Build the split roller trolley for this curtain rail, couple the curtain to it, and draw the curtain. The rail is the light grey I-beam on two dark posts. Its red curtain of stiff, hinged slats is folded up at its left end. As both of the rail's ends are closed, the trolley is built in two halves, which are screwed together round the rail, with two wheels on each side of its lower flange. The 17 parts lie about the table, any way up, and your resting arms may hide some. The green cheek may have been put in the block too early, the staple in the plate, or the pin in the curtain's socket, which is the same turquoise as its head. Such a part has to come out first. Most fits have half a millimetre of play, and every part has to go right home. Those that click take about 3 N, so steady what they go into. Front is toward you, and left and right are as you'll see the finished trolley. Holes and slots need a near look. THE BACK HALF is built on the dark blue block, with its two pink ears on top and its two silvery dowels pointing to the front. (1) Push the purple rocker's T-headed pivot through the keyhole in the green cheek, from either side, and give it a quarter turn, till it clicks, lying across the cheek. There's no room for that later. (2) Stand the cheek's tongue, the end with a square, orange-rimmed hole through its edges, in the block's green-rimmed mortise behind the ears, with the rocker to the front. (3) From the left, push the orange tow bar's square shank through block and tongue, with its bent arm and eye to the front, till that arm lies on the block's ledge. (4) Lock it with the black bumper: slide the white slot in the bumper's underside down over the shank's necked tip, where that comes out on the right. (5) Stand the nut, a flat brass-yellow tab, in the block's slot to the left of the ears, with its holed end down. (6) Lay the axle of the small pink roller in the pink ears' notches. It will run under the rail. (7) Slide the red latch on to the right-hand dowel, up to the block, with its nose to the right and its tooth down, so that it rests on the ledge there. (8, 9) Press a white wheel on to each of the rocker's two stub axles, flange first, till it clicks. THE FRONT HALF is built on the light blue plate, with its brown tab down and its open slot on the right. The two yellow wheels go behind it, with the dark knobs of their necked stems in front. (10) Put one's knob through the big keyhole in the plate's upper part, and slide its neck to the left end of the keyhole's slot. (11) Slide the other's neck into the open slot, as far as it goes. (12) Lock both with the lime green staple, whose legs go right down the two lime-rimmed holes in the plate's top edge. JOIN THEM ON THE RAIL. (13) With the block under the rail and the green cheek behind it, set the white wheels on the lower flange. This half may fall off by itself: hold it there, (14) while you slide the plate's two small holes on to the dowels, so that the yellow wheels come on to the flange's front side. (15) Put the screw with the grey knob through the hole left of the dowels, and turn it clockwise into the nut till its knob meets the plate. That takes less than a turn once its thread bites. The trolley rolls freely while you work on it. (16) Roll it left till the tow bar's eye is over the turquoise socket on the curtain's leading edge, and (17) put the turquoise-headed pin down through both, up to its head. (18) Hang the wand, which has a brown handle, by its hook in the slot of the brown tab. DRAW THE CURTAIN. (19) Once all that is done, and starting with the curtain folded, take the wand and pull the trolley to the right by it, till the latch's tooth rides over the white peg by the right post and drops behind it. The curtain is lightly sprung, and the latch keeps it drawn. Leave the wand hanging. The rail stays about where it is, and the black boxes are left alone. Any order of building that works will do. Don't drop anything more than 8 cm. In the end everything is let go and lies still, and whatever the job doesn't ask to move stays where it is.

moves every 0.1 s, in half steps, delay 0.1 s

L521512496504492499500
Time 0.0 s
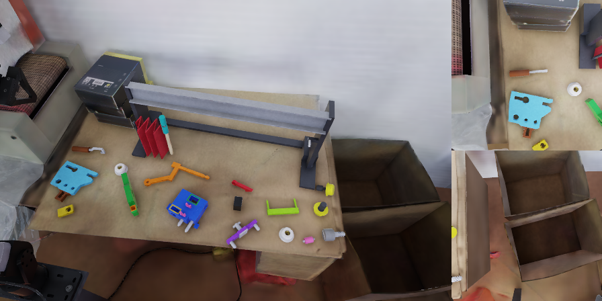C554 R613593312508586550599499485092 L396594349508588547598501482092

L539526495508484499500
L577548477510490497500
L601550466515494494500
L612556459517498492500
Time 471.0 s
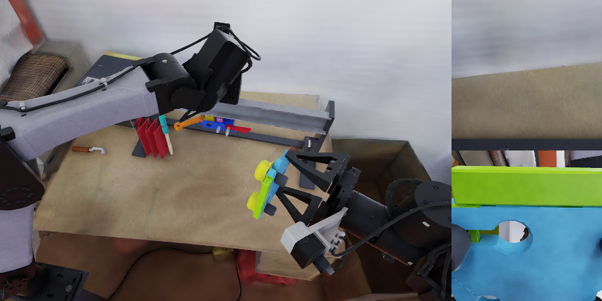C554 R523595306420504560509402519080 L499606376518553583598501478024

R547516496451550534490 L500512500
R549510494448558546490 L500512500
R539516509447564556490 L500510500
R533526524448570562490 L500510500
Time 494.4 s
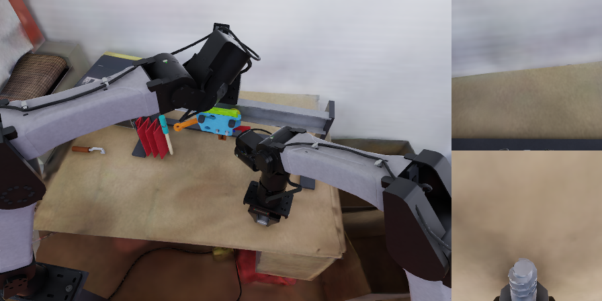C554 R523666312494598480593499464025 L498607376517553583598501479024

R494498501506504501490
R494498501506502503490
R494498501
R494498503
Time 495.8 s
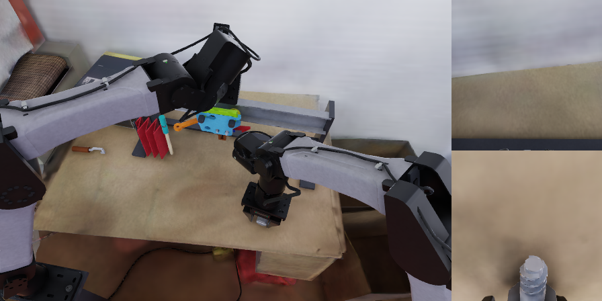C554 R522666313493598484593500463039 L498607376517553583598501479024

R521464496489500495500
R519458496491500495500
R520458504493500493500
R517452512499500494500
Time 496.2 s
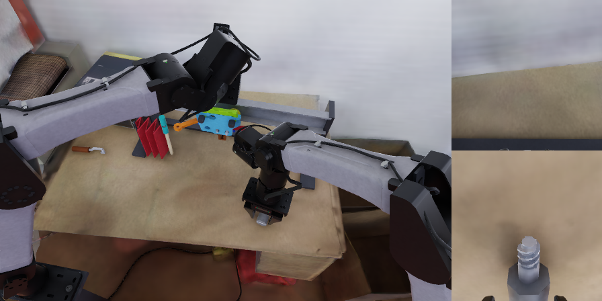C554 R522660314494598483592499462039 L498607376517553583598501479024

R517450524517504490500
R524454531534506482500
R520454519558508475500
R511450507578510475500
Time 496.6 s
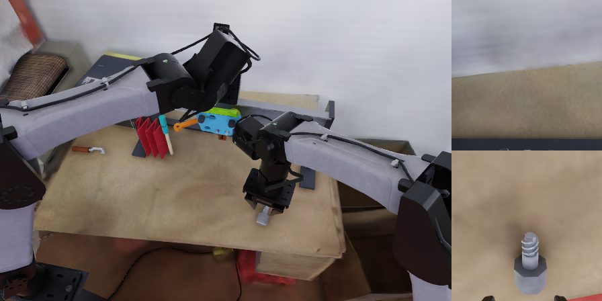C554 R525654316501600498592498460039 L498607376517553583598501479024

R500462486588510473500
R494472487594512473500
R495488495596514474500
R496496498598514474500
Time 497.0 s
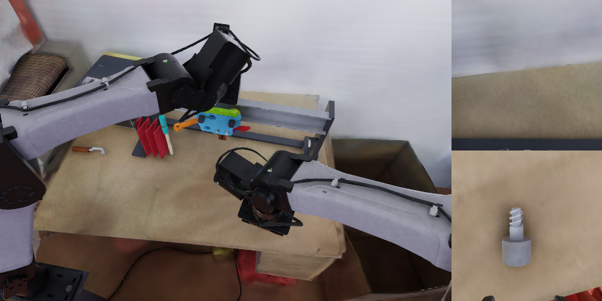C554 R523653307514594531593498462039 L498607376517553583598501479024

R496498503600512474500
R491496507602510474500
R492504515590506475510
R498522518576504473511
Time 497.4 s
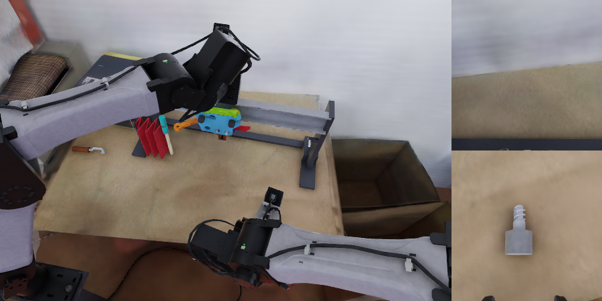C554 R520655303525571566593502462044 L498607376517553583598501479024

R505528523553502476506
R507528523537502480500
R508516519524500487500
R504506515517500490500
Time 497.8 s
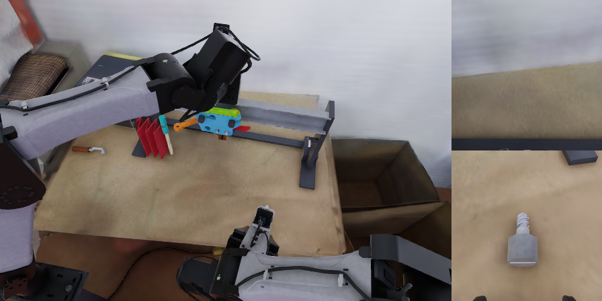C554 R520660304532556577592500461049 L498607376517553583598501479024

R502500512515498492500
R505500511513498492500
R505502509511498491500
R505504507509498491500
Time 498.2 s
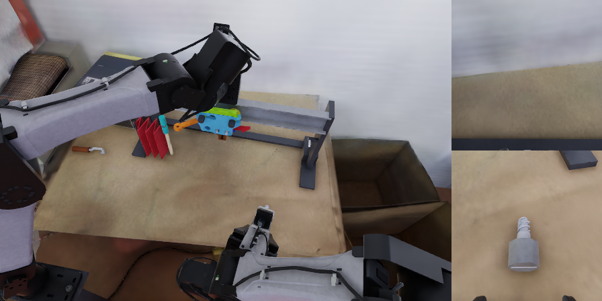C554 R520659305532554578592502461049 L498607376517553583598501479024

R505506505507498491500
R504504502505498495500
hold
hold
